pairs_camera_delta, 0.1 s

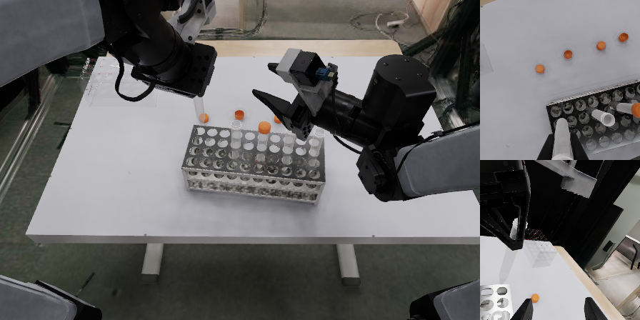R 42 -118 513, -82 -45 35, 51 -86 8, 45. L -69 -115 519, 21 12 97, 93 29 -23, 15. Camera 549, 0 -59 -81

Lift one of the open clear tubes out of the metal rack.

R: position x=+0 y=+0 z=+0 grip=-1 | L: position x=+19 y=-24 z=-24 rotation rx=+7.1 ry=+9.5 rz=-3.2 grip=-15
